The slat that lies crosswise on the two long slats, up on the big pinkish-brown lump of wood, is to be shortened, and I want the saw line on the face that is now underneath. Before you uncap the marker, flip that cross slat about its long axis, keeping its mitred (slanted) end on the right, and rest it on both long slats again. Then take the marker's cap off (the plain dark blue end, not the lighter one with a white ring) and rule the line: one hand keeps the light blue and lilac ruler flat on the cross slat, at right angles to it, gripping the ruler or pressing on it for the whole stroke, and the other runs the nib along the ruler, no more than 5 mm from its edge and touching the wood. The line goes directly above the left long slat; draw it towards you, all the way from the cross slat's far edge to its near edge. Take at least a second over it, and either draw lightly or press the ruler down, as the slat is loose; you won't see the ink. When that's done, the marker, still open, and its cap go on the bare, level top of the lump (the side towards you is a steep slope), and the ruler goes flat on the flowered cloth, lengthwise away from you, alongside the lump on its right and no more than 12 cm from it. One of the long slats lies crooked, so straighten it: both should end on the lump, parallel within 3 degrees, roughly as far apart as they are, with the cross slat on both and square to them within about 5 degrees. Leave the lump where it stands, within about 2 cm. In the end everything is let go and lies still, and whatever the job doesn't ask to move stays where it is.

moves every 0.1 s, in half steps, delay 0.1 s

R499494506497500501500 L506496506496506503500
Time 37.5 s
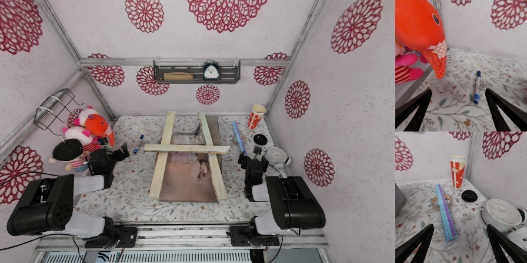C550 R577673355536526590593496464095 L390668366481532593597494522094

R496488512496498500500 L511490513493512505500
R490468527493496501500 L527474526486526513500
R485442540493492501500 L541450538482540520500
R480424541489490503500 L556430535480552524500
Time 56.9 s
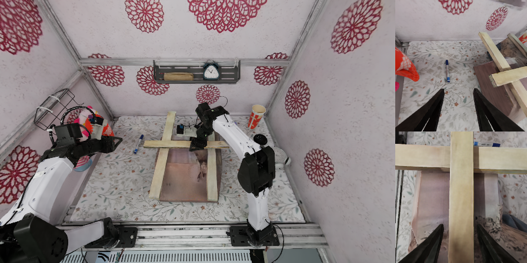C550 R493653355449586501503500600060 L406640356533560573594483472051

R542446489498504499505 L482636579450480525500
R554420488500508500500 L486638572451482528500
R572394480504522509485 L489628558457484529500
R584384466508534515485 L490618544462486527500
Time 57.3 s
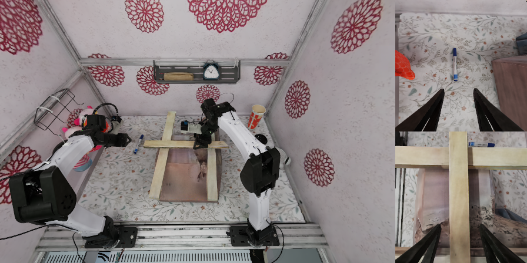C550 R499645356449586505507498600066 L405664371517584552598491484051

R593388446511550526487 L490582527475488521500
R594398435512562536495 L490554515483490514500
R585420435515566544500 L492526507493492505500
R575430445519566549500 L494514506496494500500
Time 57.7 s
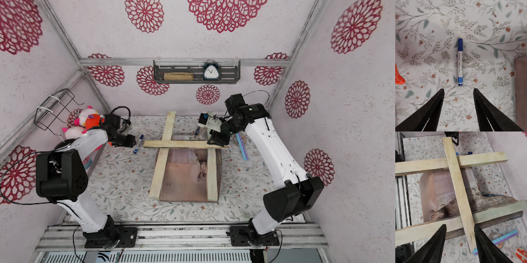C550 R515629348445580523528491596051 L405676375506591541599500487051

R568450446521566554500 L500512504
R565462442523564558500 L503514504
R558478443527560560500 L503516504
R551480448529554559500 L504518502
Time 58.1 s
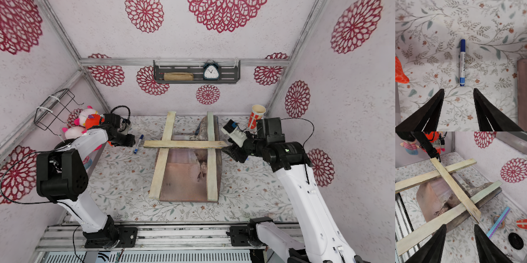C550 R531622332443560556565491575051 L404675376503591541599502489051

R532484470525540550500 L504514502
R522486489518528539500 L502508501
R507484508508514527500
R502492517502506517500
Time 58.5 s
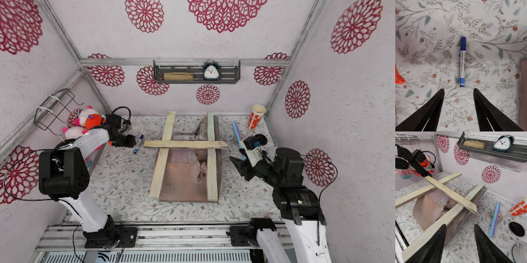C550 R537621323447538576581496559051 L404678376503592539600501490051

R499490515501502512500
R497496514501500507500
R498500512499500506500
R499502511
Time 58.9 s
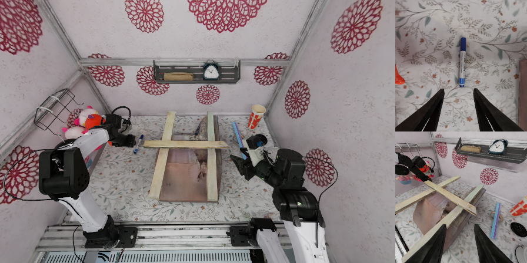C550 R537620324447535577582499557051 L404677376503592539600500490051

R497502510
R498502508
R500502504
hold
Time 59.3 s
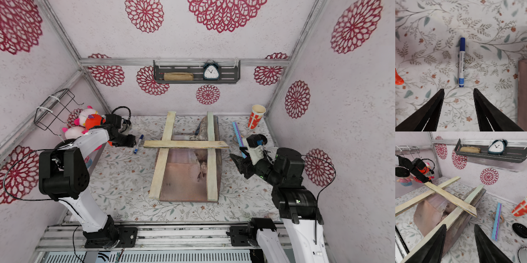C550 R537620325446534577582501557051 L404677376504592539600500490051

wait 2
L503510504
L502520508
L507544517502502501491
L509564525502502501491
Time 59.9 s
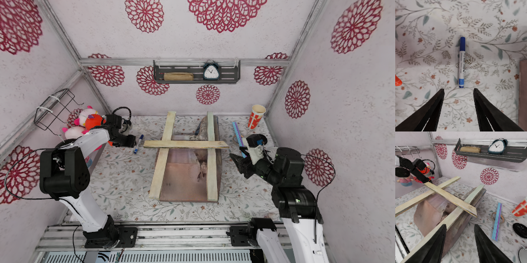C550 R537620325446534577582501557051 L404679377504592539599500490049

L510574528502502501495
L513578527
L509566521
L507552520
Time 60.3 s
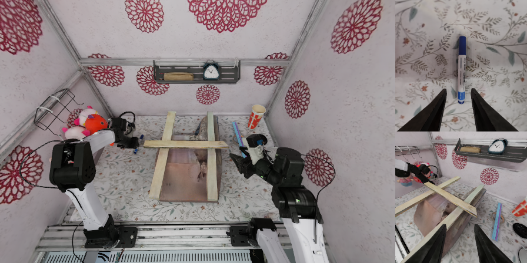C550 R537620325446534577582501557051 L405690381505592538599500489042

L504532514
L504522509
L503512504
L504508500
